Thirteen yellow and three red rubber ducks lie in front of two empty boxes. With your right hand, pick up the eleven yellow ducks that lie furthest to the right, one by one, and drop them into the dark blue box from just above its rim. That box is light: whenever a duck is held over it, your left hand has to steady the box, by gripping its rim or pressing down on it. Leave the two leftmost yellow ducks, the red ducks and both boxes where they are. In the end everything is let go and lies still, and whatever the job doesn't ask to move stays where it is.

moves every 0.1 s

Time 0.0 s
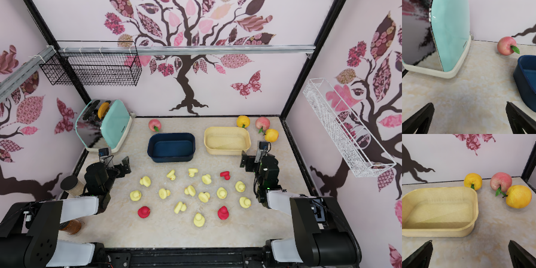C550 R559674364498531595600506500095 L402677358488533594599495514094

R497499488494504503478 L508498504495501499460
R494499476487508505478 L517495508489502498460
R492497466482513507488 L524491514486503497464
R492499462479515508500 L526486517485503496485
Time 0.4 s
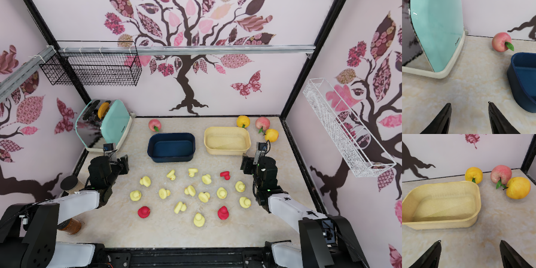C550 R557672359500538593600509497073 L406676360492540591599495511048

R497507461476518509500 L523494513482502496492
R500514458473520508500 L522503509478501497500
R501516454472520508500 L522507509477501497500
R501513453473520507500 L522511510476502497500
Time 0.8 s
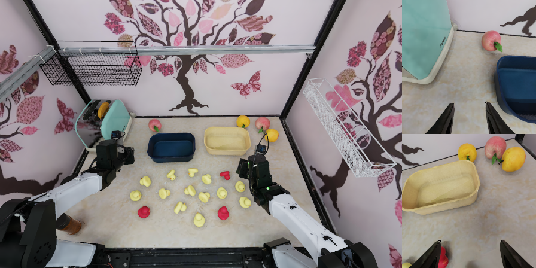C550 R551672347507559580597516480073 L415671368498555584599493508041

R502511452474520507500 L521512510476502497500
R502509451474521506500 L521511510477502497500
R502509450474521506500 L522510511477502497500
R501509450475521506500 L523510511477503496500
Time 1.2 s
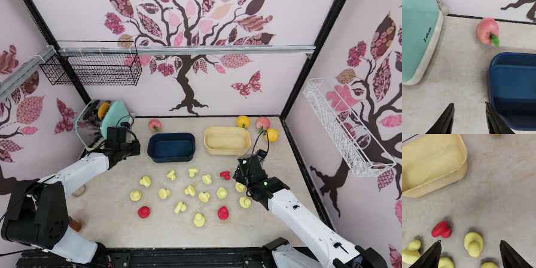C550 R548674335512577563591517462073 L421672374500570571599492508041

R502513450474520505500 L522511511477503496500
R501515449474520505500 L522512510477504496500
R503511462481515503500 L516512502482503497500
R501510466483513503500 L514512500483503497500
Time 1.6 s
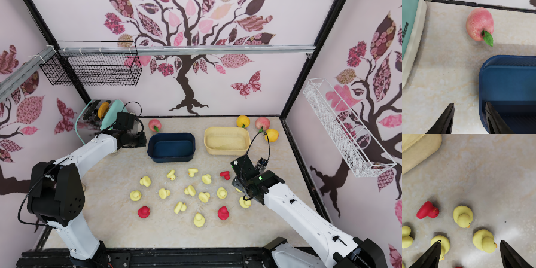C550 R547677323516589543583511445073 L426674380504581558599491506041

R500510469485512503500 L513510499484502497500
R497509472485511504500 L514507506486502497500
R498505479489509503500 L511506502489502498500
R499504482490508502500 L510507498489502498500
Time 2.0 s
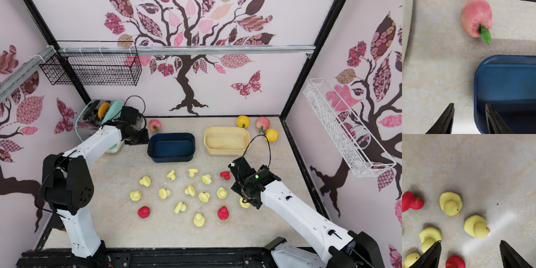C550 R546681317516594530577507437073 L428675383506587549599490506041

R499504485492507502500 L509507498490502498500
R498504486492506502500 L510505502491502498500
R499504486492505501500 L509506502492502498500
R499504487492504501500 L508505501492502498500
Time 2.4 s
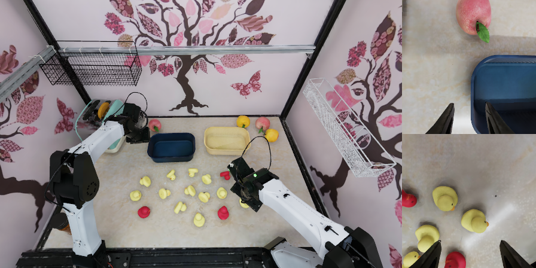C550 R545683314514596524574506433073 L430676385508590544599489505041

R500504487492504501500 L508505500492501498500
R500504487492504501500 L508505501493502498500
R501503488494504500500 L507505499494501499500
R502501490495503499500 L506505497495501499500
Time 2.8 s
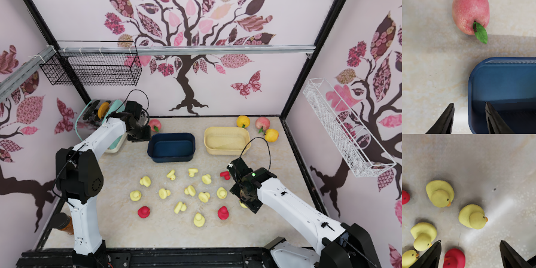C550 R544684313512597519572505430073 L431677386509591540599488505041

R503500492496502498500 L505504496496501499500
R504500492496502498500 L505502497497501499500
R504499493496501498500 L505502499
R504499493497501498500 L505501499
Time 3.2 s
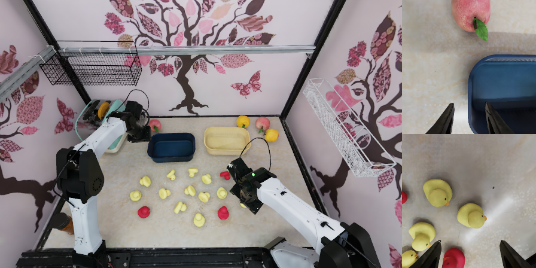C550 R544685312513598517571503430073 L431677386509592538599488505041

R503499494497501498500 L504502499
R502498497 L503502498
R501498499 L502501499
hold
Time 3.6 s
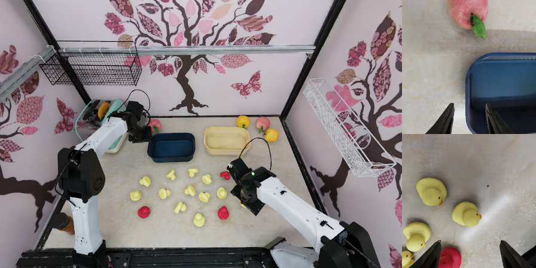C550 R545684311514598515570500429073 L432678385510592537599488505041

hold
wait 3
R501510505 L500508502
R502520509 L501517503
R503528511 L501523503
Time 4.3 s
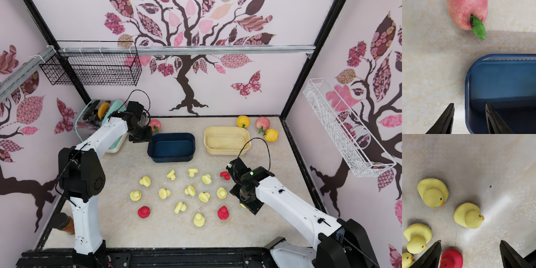C550 R545687312514598515570500429073 L432679386510592537599487505041

R504530508 L501527502
R504526507 L500524502
R502517507502498501500 L500516503
R502515506502498501500 L500512503
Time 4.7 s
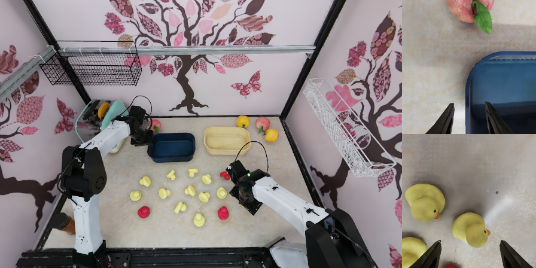C550 R545693313514598515570501428073 L433685386510593536599488505041

R503515504 L500511503
R504516502 L500512501
R504516501 L500513501
R504515501 L500514500
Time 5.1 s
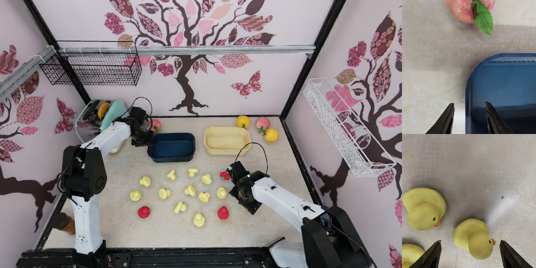C550 R545695314514598516570501428073 L433686386510592537599487505041

R504515501 L500514500
R504514500 L499513500
R504511499 L499511500
R503508499 L499508500
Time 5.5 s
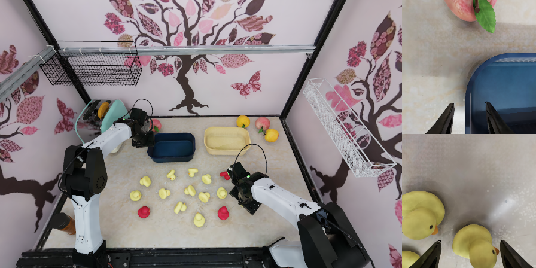C550 R546698315514598516570502429073 L433688386510592537599487505041

R503507498 L499507499
R503507497 L499507499
R503507497 L499507499
R503506497 L499505499
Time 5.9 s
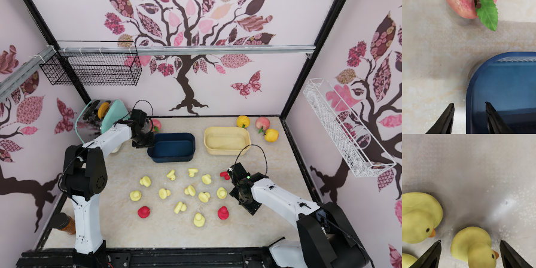C550 R546699315514598516570501429073 L433690386510592537599487505041

R501503498 L499503500
hold
hold
hold
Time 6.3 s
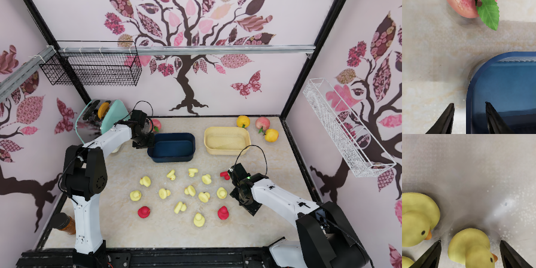C550 R547700315514598516571501429073 L433690386510592537599487505041

hold
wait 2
R500500500500500500495 L500500500500501500495
R500500500500500500495 L500500500500501500495
R500500500500500500490 L500500500500500500490
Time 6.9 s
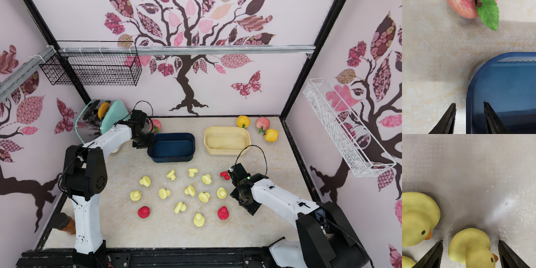C550 R547700315514598516571501429069 L433690386510592537599487505037

R500500500500500500490 L500500500499500500490
R500500500500500500490 L500500500500500500490
R500500500500500500490 L500500500500500500490
R501500500500500500490 L500499500500500500490
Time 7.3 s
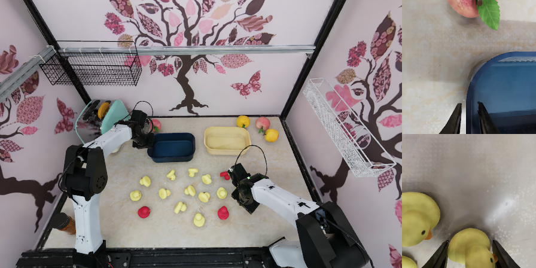C550 R547700315514598516571501429054 L433690386510592537599487505022

R500500500500500500490 L500499500500500500490
R500500500500500500490 L500499500500500500491
R500500500500500500490 L500499500500500500493
R500500500500500500490 L500499500500500500495
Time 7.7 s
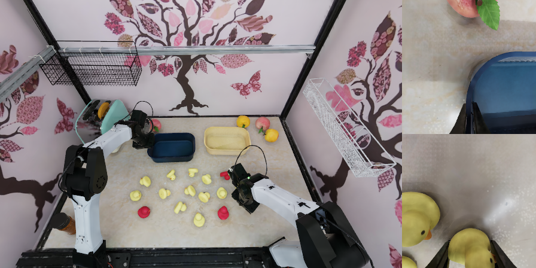C550 R547700315514598516571501430049 L433690386510592537599487505007

R500500500500500500495 L500499500500500500495
R500500500500500500495 L499499500500500500495
R500500500500500500495 L499499500500500500495
R500500500500500500505 L500499500500500500495
L500499500500500500505
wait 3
R500485500
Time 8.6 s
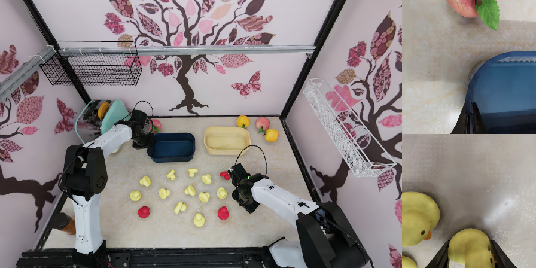C550 R547700315514598515571501430049 L433690386510592537599487505005

R499471501
R494459505502496500500
R488452511505492500500
R482458513507486499500
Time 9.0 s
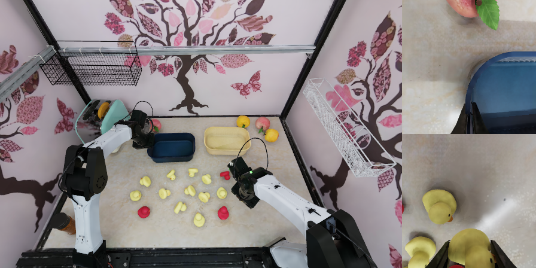C550 R544689317512597519573505432049 L433690386510592537599487505005

R478464515508482498500
R474470519509479497500
R472472525511479497500
R469475530512478498500
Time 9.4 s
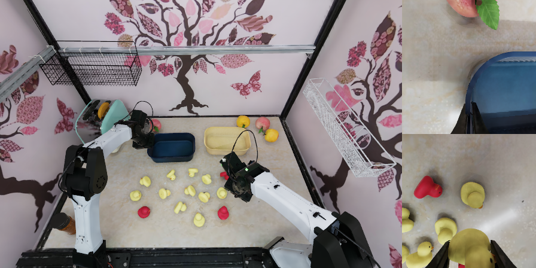C550 R536681322507596528586509449049 L433690386510592537599487505005

R468479532512478497500
R465482535514478498500
R462481537515478499500
R460482538516478500500
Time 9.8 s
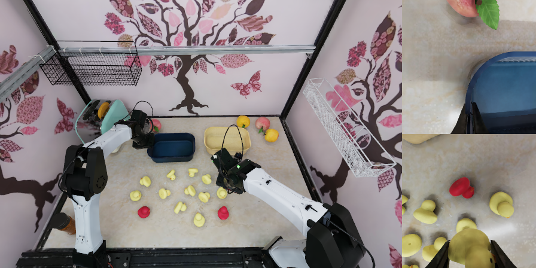C550 R528679327502594535594510467049 L433690386510592537599487505005

R459481540516478500500
R458482541517477501500
R456483541517477501500
R455483541517477502500
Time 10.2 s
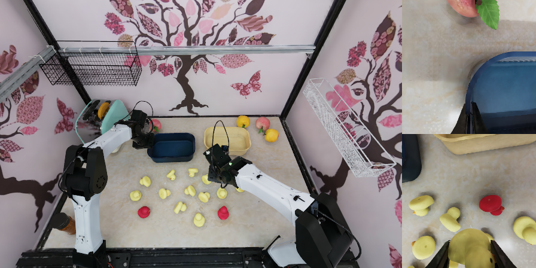C550 R518678336494590544599512490049 L433690386510592537599487505005

R452483541517476502500
R450482541517476503500
R449482540517475504500
R448482539517475504500
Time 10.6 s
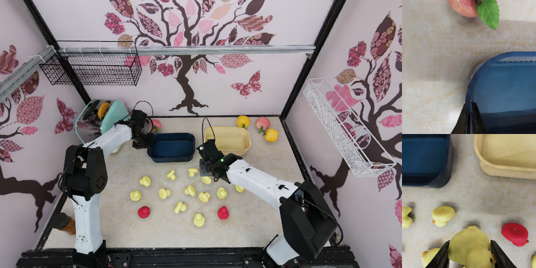C550 R506678347483584551598510516049 L433690386510592537599487505005

R448482539517474504500
R447482538517474505500
R447482538517474505500
R447481538517474505500
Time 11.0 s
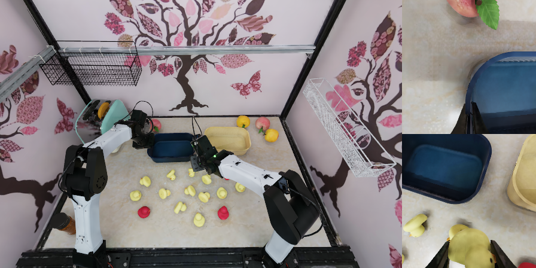C550 R495678356470579553592508539049 L433690386510592537599487505005

R447481538518475505500
R448481537518475505500
R449482536517475505500
R449482536517474505500
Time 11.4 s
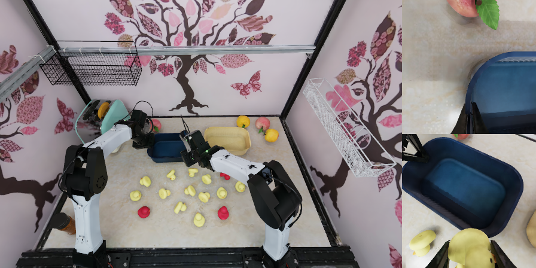C550 R484679364459574553582504558049 L433690386510592537599487505005

R449482535517474505500
R451484535517474505500
R452485534517474505500
R453487534516474505500
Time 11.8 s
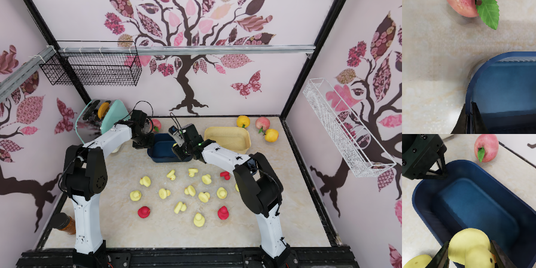C550 R471679373445568550565498576049 L433690386510592537599487505005

R453488532516474504500
R465488522513481504500
R469490518511482504500
R472493515510483503500
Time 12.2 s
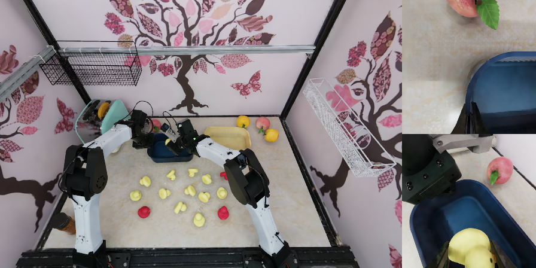C550 R460678382434561544548489587049 L433690386510592537599487505005

R470493519510483504500
R479496513507488503500
R483500509505489502500
R484499507505490502500
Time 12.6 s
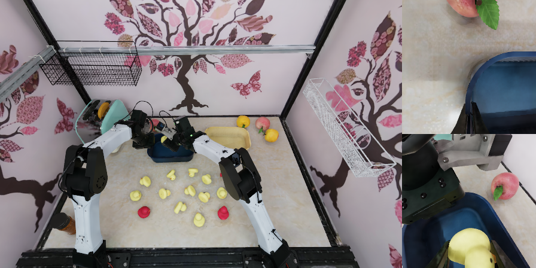C550 R454679386429558540538484591049 L433690386510592537599487505005

R483498509505490503500
R485500508504491503500
R487501507504492502500
R488500507503493502500
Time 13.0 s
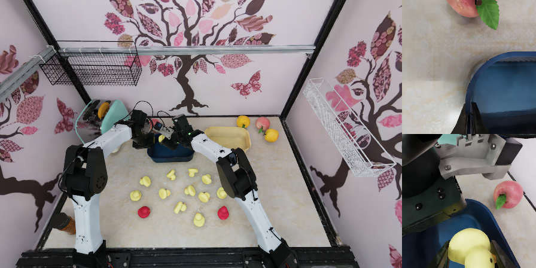C550 R451680388427557537532481593049 L433690386510592537599487505005

R488499507503493502500
R488498507503493503500
R491499505503495503500
R494500503502496503500
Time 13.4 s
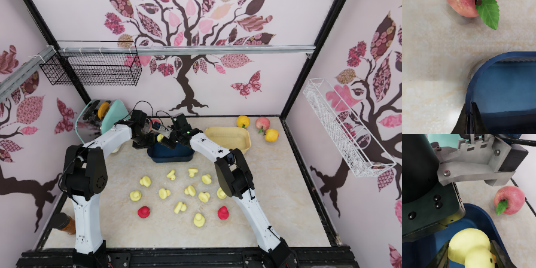C550 R449680389425556535528479594049 L433690386510592537599487505005

R495499502501497503500
R495499502501497503500
R495499502501498503500
R495499503501498503500
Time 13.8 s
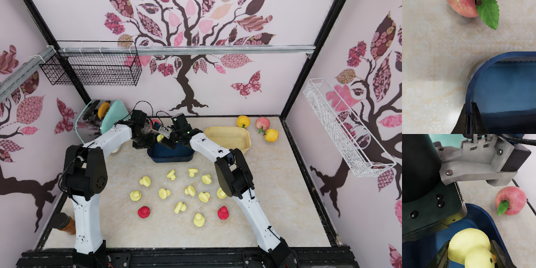C550 R449681389424556534527479594049 L433690386510592537599487505005

R496498503501498502500
R496496503502499502500
R498494502
R498494501
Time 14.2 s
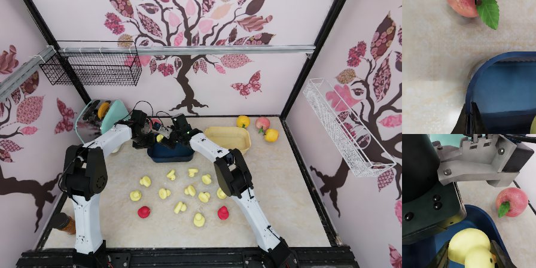C550 R448681390423555533526479594049 L433690386510592537599487505005

R498495501
R499496500
R499497500
R499497500
R499498500
R500498500
R500498500
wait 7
R500498500500500500523
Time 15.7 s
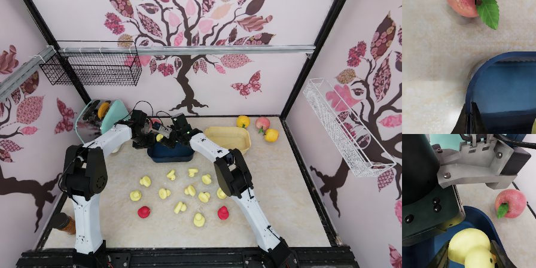C550 R448681390423554533526479594053 L433690386510592537599487505005

R500498500500500500523
R500498500500500500515
hold
hold
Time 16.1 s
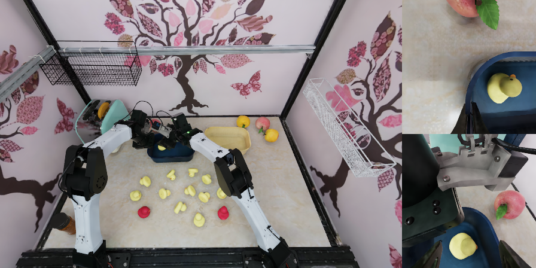C550 R448680390423554534526478594071 L433690386510592537599487505005

hold
R513497492498500497500
R525493485497499494500
R537492478496499492500
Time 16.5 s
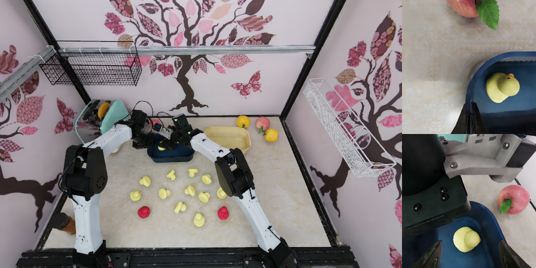C550 R450682388424557532525479595071 L433690386510592537599487505005

R543484477497498492500
R544482477498498492500
R543487475497497492500
R542496472495497491500
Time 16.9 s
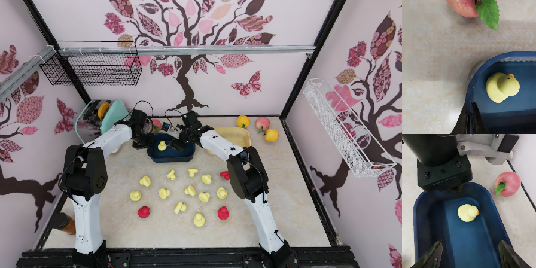C550 R463676383429563531523479595071 L433690386510592537599487505005

R542502470494497490500
R543504469493497490500
R544503469493497490500
R544502469494497491500
